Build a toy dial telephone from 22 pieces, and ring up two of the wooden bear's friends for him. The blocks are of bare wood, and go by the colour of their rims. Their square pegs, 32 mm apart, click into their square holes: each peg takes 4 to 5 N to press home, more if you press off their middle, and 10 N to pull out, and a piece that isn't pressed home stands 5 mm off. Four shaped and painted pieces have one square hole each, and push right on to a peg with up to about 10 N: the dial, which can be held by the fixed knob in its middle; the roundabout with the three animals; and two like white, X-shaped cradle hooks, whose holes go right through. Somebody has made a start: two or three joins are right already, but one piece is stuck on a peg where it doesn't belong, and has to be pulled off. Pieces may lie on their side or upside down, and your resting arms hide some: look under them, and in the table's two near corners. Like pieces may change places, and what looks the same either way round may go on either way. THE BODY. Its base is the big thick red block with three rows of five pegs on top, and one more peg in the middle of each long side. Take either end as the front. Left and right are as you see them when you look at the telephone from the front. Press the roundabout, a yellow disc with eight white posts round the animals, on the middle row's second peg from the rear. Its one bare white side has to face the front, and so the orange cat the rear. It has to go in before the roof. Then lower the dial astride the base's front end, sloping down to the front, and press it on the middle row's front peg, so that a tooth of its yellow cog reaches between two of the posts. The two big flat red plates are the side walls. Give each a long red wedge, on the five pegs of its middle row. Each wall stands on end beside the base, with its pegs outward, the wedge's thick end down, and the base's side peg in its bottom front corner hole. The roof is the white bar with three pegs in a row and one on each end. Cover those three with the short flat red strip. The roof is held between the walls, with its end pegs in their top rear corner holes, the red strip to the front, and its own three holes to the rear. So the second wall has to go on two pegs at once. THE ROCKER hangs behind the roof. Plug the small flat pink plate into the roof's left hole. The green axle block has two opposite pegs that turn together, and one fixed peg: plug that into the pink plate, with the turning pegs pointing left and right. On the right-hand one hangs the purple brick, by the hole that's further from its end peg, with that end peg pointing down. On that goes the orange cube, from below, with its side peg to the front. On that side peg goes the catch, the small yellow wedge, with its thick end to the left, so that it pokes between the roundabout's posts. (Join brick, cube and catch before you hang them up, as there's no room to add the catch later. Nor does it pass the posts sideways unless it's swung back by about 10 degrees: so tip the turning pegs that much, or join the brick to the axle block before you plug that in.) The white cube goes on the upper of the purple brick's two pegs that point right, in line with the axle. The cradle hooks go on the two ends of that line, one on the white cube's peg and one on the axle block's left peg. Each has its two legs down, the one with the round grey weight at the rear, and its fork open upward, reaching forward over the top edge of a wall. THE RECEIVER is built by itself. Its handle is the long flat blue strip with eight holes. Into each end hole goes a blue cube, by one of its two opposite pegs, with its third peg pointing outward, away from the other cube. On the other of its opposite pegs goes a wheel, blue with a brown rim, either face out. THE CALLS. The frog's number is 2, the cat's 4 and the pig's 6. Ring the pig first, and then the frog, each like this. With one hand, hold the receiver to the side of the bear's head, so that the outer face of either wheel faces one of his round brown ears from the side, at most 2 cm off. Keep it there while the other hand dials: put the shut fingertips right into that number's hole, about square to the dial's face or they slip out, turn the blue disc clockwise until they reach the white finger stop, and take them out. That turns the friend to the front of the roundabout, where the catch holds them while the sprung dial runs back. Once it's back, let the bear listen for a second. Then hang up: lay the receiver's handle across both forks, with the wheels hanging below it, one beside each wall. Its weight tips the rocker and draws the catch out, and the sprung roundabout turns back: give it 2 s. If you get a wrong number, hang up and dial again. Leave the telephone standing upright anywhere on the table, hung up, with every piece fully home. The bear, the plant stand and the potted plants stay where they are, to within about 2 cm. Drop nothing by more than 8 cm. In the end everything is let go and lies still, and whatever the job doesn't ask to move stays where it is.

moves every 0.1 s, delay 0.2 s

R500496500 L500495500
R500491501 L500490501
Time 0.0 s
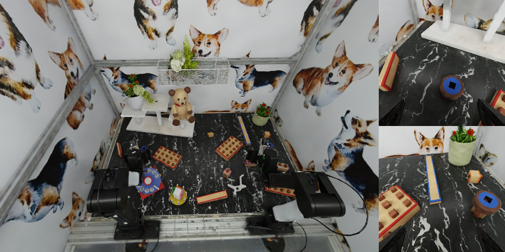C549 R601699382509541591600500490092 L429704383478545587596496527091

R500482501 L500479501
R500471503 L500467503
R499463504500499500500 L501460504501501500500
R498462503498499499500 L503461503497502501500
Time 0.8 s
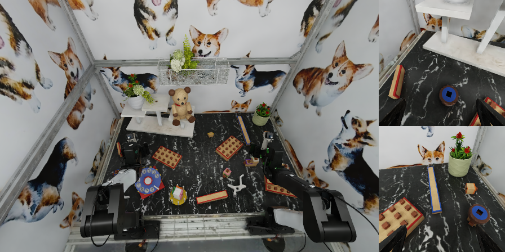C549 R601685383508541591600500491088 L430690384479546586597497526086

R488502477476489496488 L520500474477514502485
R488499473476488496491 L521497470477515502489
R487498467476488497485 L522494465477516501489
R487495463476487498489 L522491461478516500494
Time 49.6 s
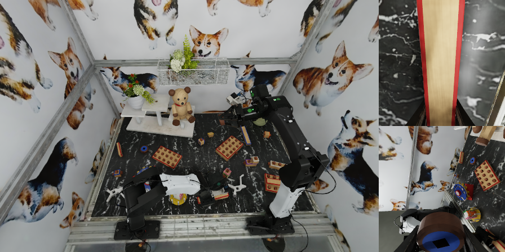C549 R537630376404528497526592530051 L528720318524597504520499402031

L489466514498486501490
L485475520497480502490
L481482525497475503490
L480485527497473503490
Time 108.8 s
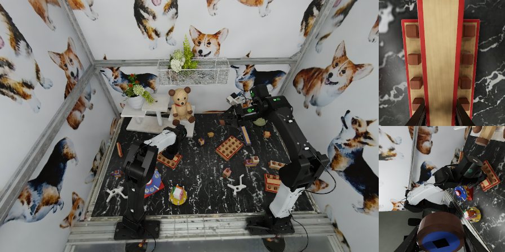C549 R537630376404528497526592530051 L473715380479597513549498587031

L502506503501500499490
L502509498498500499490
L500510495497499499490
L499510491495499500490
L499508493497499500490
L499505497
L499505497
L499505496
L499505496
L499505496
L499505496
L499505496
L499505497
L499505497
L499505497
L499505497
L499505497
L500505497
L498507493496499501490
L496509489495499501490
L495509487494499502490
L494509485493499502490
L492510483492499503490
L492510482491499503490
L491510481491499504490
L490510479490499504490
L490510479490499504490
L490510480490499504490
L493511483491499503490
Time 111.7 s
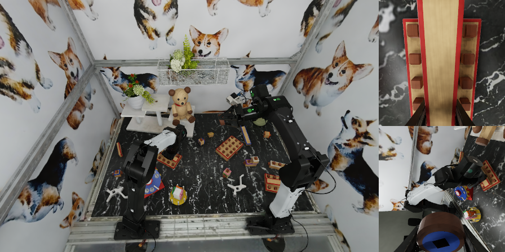C549 R537630376404528497526592530051 L473715380479597513548499587031

L496512486493499501490
L498511491495500500490
L501510495497500499490
L500507497498500500490
L500505499499500500490
L500505499
L500505499
L500505499
L500505499
L500505499
L500504499
L500504499
L500504499
L500496499
L500488500500500500490
L500484500
L500479500
L500480501
L501481505
L501486507504500500490
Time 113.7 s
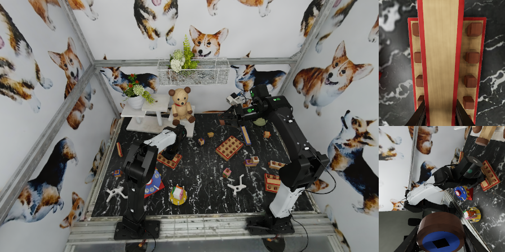C549 R537630376404528497526592530051 L472715378479597510548502588031

L501490508504500499490
L502493509505500499490
L502495509505500499490
L501495509505500500490
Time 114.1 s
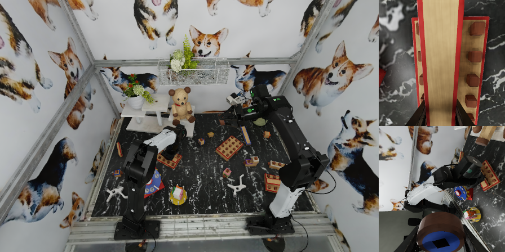C549 R537630376404528497526592530051 L472714378479597509548503588031

L501495508504500500490
L501493507504500500490
L501493507504500500490
L501493507504500500490
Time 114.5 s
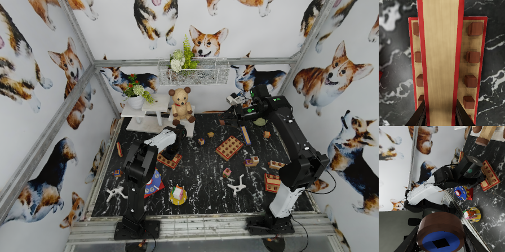C549 R537630376404528497526592530051 L472715378479597510548502588031

L501493507504500500490
L501493507504500500490
L501493506504500500490
L500493506503500500490
L500493505
L500493504
L500493504
L500493504
L500493504
L500494504
L500494504
L500494504
L500494504
L500494504
L500494504
L500494504
L499495503
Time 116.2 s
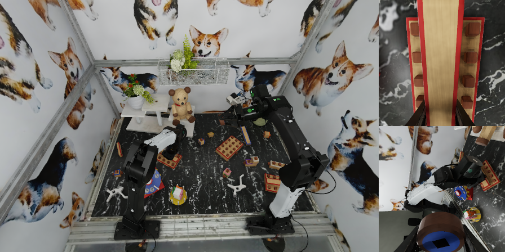C549 R537630376404528497526592530051 L473715379479597511548501588031

L499496502
L499497500
L500497500
L500497500
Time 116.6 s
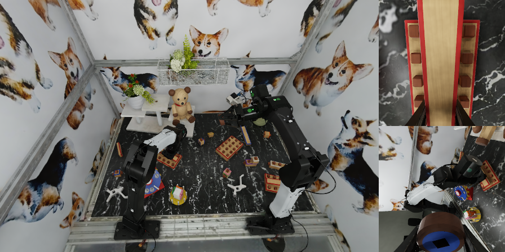C549 R537630376404528497526592530051 L473714380479597512548499588031

L500498501
L500500502
L500502502
L499502502
L499502502
L499502502
L499502501
L500502501
L500502501
L500502501
L500502501
L500502501
L500502501
hold
hold
hold
L499502500
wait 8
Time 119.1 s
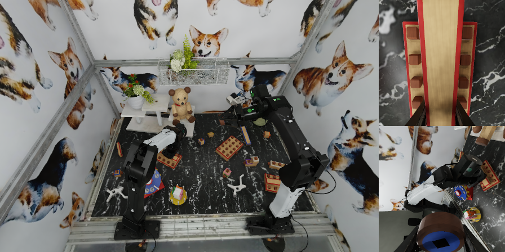C549 R537630376404528497526592530051 L473714381479597513548499588031

hold
L500503499
L500506498499500501490
L499509497
L499509496497500501490
L499507496
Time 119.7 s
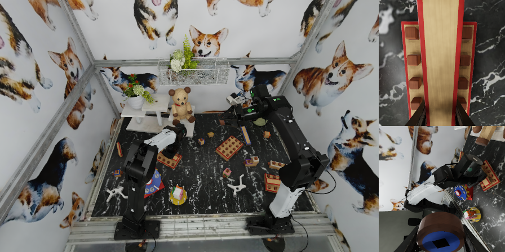C549 R537630376404528497526592530051 L473714381479597513548499588031

L499506496
L499508496
L499511496
L499511496
L499511496
L499511496
L499510496
L499510495
L499510495
L499511495
L499510495
L499510491497500500490
L500509487496500500490
L500509486495500500490
L499510484494500500490
L499510483494501500490
L499510482493501500490
L499511481493500500490
L499511480492500500490
L499511479492500500490
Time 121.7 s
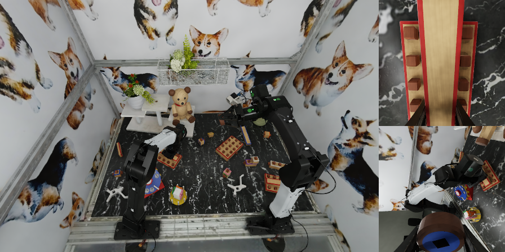C549 R537630376404528497526592530051 L473715381479597513548499588031

L499511478491500500490
L499512481492500500490
L500512484494501500490
L501511487495501499490
L501511491497500499490
L501508493498500499490
L500505495499500500490
L500505494
L500505494
L500505494
L500505494
L500505494
L500505494
L500505494
L500505494
L500507490497500500490
L500509486495500500490
L499510484494500500490
L499510483493500500490
L499510481492500500490
L499511479491500500490
L499511478491500500490
L498511477490500501490
L498511476490500501490
L498512475489500501490
L499512479491500500490
L500512482492500500490
L501511487495500500490
L501510492497500499490
L501507494498500500490
L501505495499500500490
L500505495
L500505494
L500505494
L500505494
L500505494
L500505494
L500505494
L500505494
L500497496
L500488498500500500490
L500484500
L500480501
L500480502
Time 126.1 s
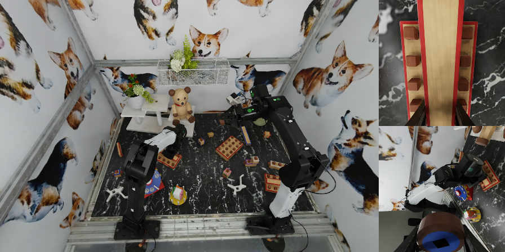C549 R537630376404528497526592530051 L472715381479597513548499588031

L500483501
L500490498
L500494498
L500497497
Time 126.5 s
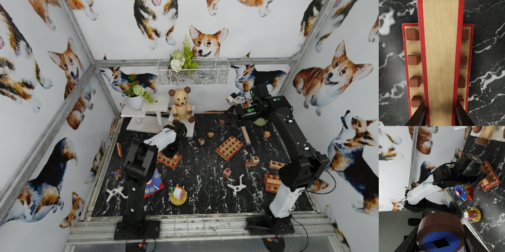C549 R537630376404528497526592530051 L473713381479597513548499588031

L500499497
L500499496
L501496498
L501494499
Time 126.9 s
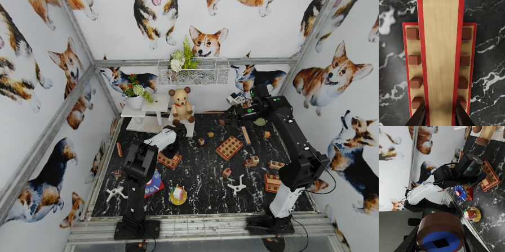C549 R537630376404528497526592530051 L472714381479597512548499588031

L501494499
L501494498
L501494498
L500494498
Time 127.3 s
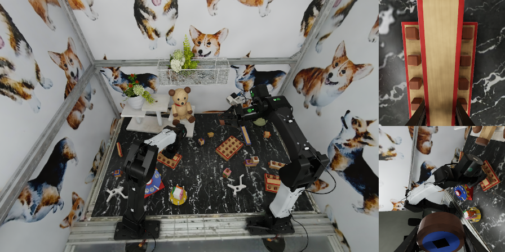C549 R537630376404528497526592530051 L472715381479597513548499588031

L500494498
L500494498
L500494498
L500494497
L501494498
L501493498
L501492499
L501492499
L501492499
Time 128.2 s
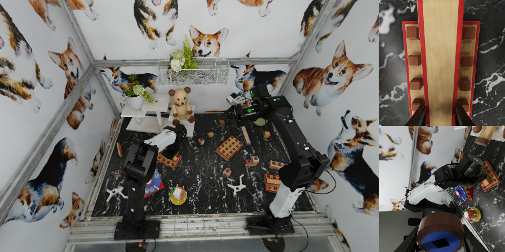C549 R537630376404528497526592530051 L472715380479597512548499588031

L501492499
L501493499
L501494499
L501496499
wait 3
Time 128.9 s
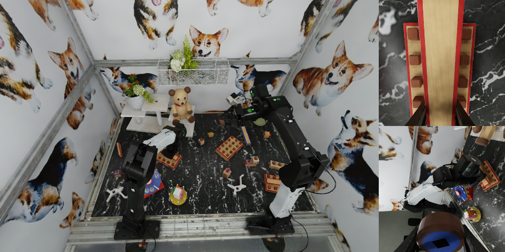C549 R537630376404528497526592530051 L472713381479597514548498588031

hold
L501500499
L501503498
L501504498
L501504499
L502502502
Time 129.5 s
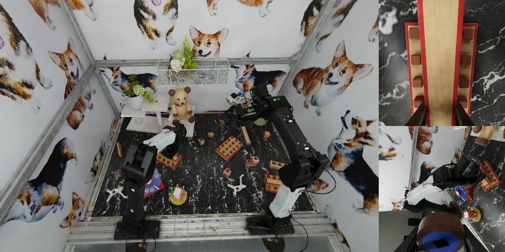C549 R537630376404528497526592530051 L472713380479597513548498588031

L502501503
L502500503
L502500503
L502501503
L502501503
L502500503
L502500503
L502501503
L502500503
L502501503
L502501502
L502500503
L502501503
L502500502
L502501502
L502501503
L502500503
L502500503
L502500502
L502500503
L502501502
L502501502
L502500502
L502500502
L502500503
L502501502
L502501502
L502500502
L502501502
L502501502
L502501502
L502500502
L502501502
L502501502
L502500502
L501500502
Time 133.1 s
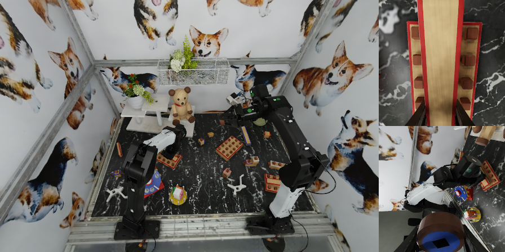C549 R537630376404528497526592530051 L472714380479597513547499588031

L501500502
L501500502
L501500502
L501500502
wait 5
L502500500
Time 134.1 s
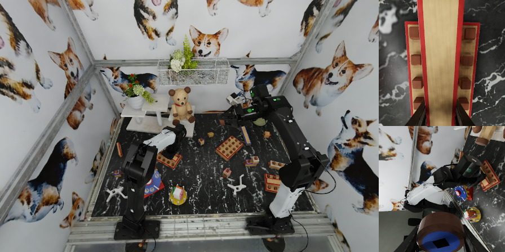C549 R537630376404528497526592530051 L472714380479597513547498588031

L503500501500501500490
L503500501
L503500501
L502500501
L501500501
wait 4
L500503500499500501490
L500506500
L500509499497500501490
L499509499
L499509499
L499508499
L499510499
L499512499
L499512499
L499511499
L499511499
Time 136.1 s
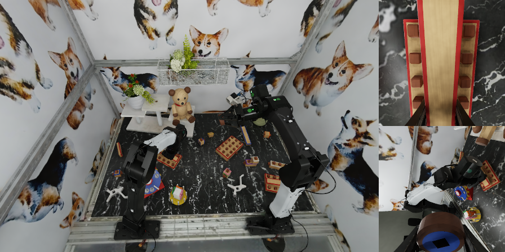C549 R537630376404528497526592530051 L473714380479597513548498588031

L499510499
L499510498
L499510498
L499510498
L499510498
L499510498
L499509498
L499506499
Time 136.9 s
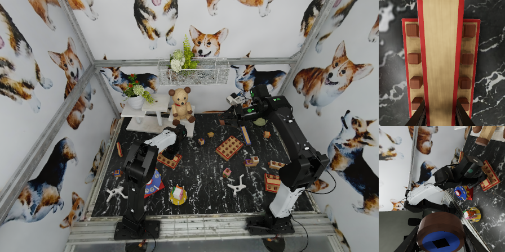C549 R537630376404528497526592530051 L473715380479597513548498588031

L499503499
L500503499
L500503499
L500503499
L500503499
L500503499
L500503499
L500503499
L500503499
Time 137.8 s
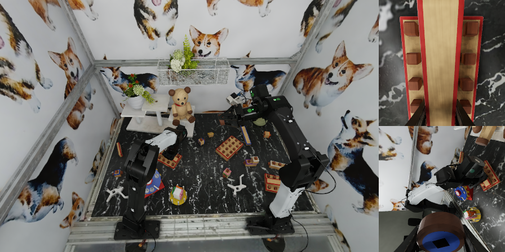C549 R537630376404528497526592530051 L473716380478597512548500588031

L500503499
L500511492497500499490
L500519485493500498490
L500526478490500498490
L501534471486500497490
L501541463482500496490
L502549455477499495490
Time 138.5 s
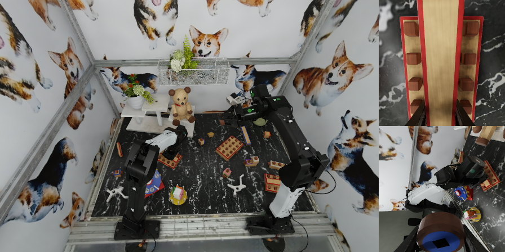C549 R537630376404528497526592530051 L473717380478597512548500588031

L503554449474499494490
L504559443471498493490
L504563436468498493490
L505565429465498492490
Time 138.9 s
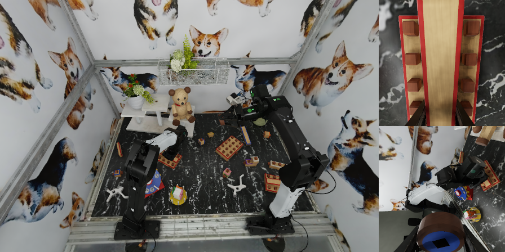C549 R537630376404528497526592530051 L473718380478597512548500588031

L505561430465498492490
L504561430465498492490
L504561430466498492490
L505561430466498492490
L504549445473499493490
L503537460480500495490
L502525472486500496490
L501515483492500498490
L499504492497501499490
L497492501503501501490
L497493501
L498494500
L498494500
L498494500
L499497500501501500490
L500500500501501499490
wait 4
L499493499
L499486499
L500473500
L500459501
L489448500502494499490
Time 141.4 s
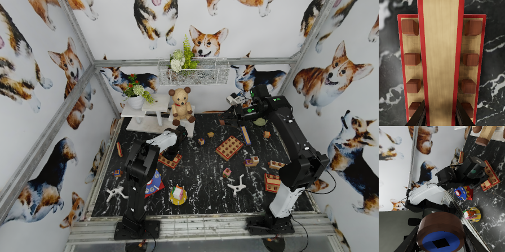C549 R537630376404528497526592530051 L473718380478597512548500588031

L477443499502487499490
L463450493502480499490
L455455490502474499490
L455468487502473499490
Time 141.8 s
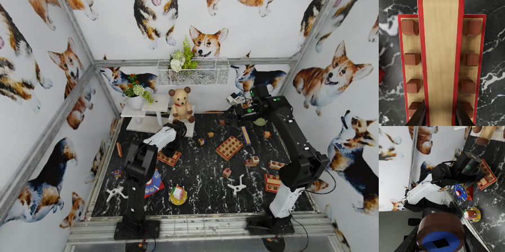C549 R537630376404528497526592530051 L472711381478597510546501589031

L459479487503473500490
L465490488504475500490
L469497486504478500490
L479494489504484500490
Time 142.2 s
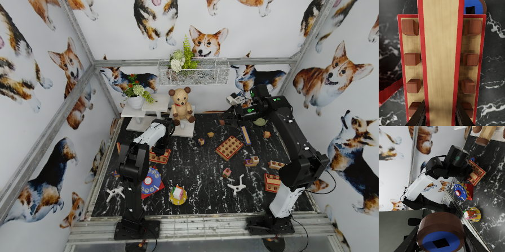C549 R537630376404528497526592530051 L456707379475597501519504598031

L486495495506488499490
L491495499507491499490
L491499498506492499490
L492495499506493499490
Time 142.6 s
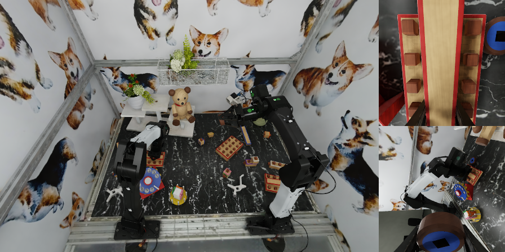C549 R537630376404528497526592530051 L450711375474596495505506600031

L494494501506495499490
L497494501505497499490
L497495500505498499490
L497496499504498499490
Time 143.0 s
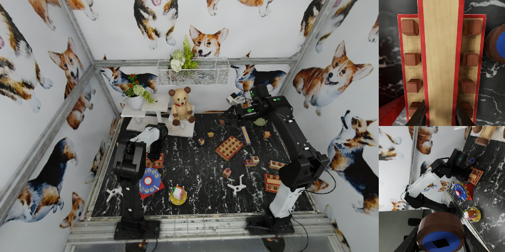C549 R537630376404528497526592530051 L448715375474597496499504600031

L497495499504498499490
L497494500504498500490
L497496500503498500490
L497494499503498500490
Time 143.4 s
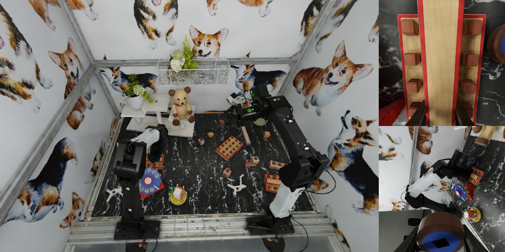C549 R537630376404528497526592530051 L448717375475597497499503600031

L497493498502498500490
L497492498502498500490
L497492498502498500490
L497492498502498500490
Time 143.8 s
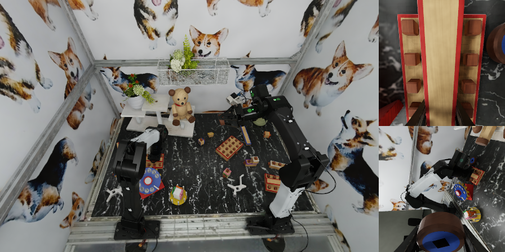C549 R537630376404528497526592530051 L448718375475597498499502600031

L497492497
L497492497
L497492497
L497491497
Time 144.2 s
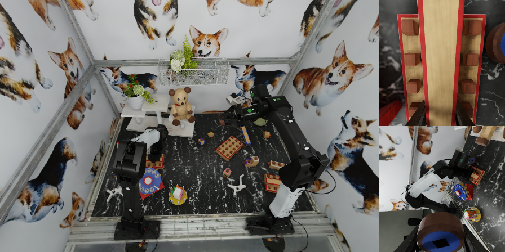C549 R537630376404528497526592530051 L448718375475597499499501600031

L497491497
L497491497
L497491497
L497491497
L497491497
L497491498
L497492499
L498492500
L498492500
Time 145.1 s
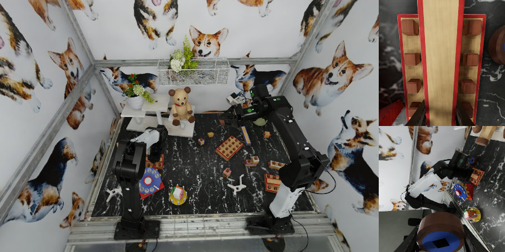C549 R537630376404528497526592530051 L447718375475597498498501600031

L499492500
L499492500
L498492500
L499492500
L499492500
L498492500
L499492500
L499492500501499500514
L499492500501499500506
L499492500501500500505
L499492500
L499492501
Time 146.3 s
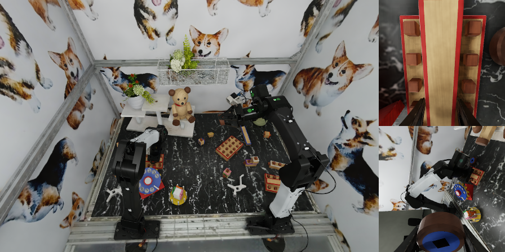C549 R537630376404528497526592530051 L447718374475597498497502600038

L499492501
L499493500
L499493501
L499493501
L500488501
L502482501
L504471502
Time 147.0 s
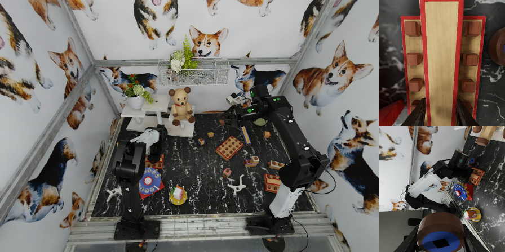C549 R537630376404528497526592530051 L447717374475597498497501600037

L506461504
L492459501503498501505
L477463496502497502505
L474472491500497503500
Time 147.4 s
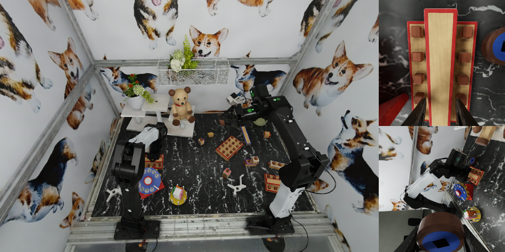C549 R537630376404528497526592530051 L447713375475597498497502600037

L465478490500497504508
L463481490500498504508
L463483490501499504500
L460488485500499504500
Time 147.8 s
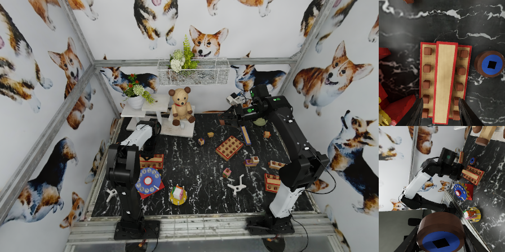C549 R537630376404528497526592530051 L439704373474596498491499600047

L459494482499499505500
L463497484499499505500
L463501486500499505500
L463504486501499505500
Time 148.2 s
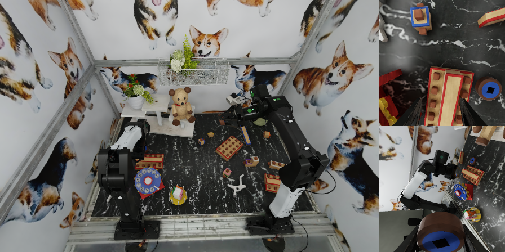C549 R537630376404528497526592530051 L427701368471596496485500599049

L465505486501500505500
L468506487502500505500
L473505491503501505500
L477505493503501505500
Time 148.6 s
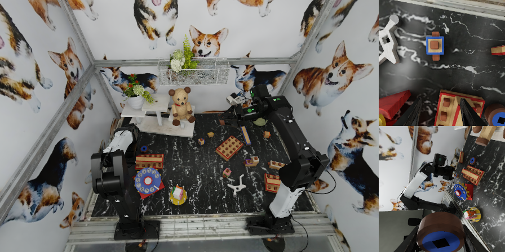C549 R537630376404528497526592530051 L417704362469595492480501598049

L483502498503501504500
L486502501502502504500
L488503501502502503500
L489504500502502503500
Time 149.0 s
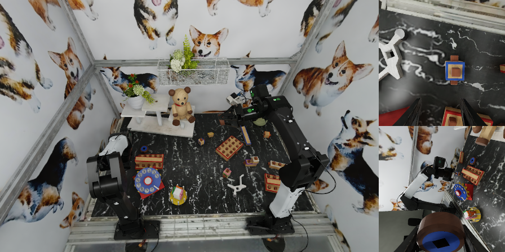C549 R537630376404528497526592530051 L410707357467594492478501597049

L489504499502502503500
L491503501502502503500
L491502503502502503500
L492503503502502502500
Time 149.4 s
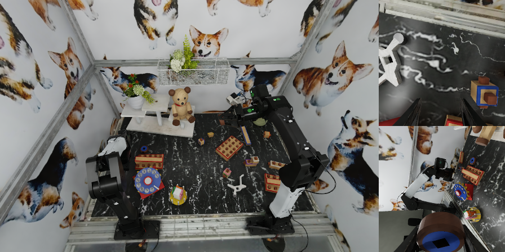C549 R537630376404528497526592530051 L407709356466594491477501597049

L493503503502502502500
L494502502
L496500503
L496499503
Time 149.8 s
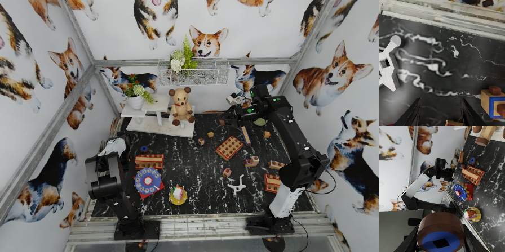C549 R537630376404528497526592530051 L406711356466594492478500597049

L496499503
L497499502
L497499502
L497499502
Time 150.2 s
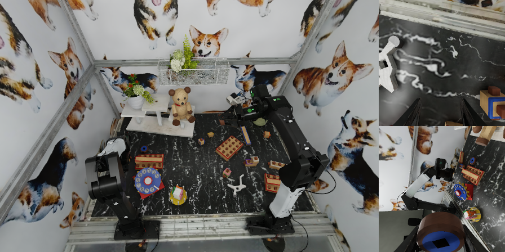C549 R537630376404528497526592530051 L406711356465594493478499598049

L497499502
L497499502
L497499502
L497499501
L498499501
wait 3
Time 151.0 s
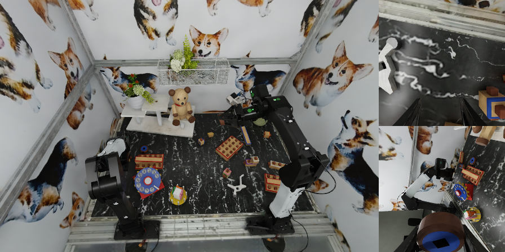C549 R537630376404528497526592530051 L405711357465593494479499598049

L500494507
L500488513
L503479526500498500500
L506474536
L511479539498496500500
L516486534496496499500
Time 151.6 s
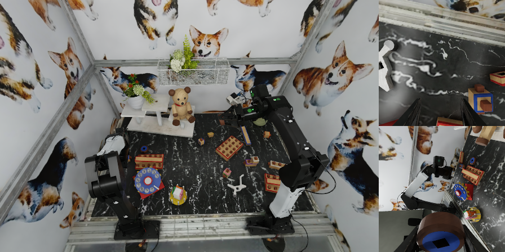C549 R537630376404528497526592530051 L404707360464593495479497598049

L514494520495496499500
L513503514495496499500
L512509511495496499500
L511511514496496499500
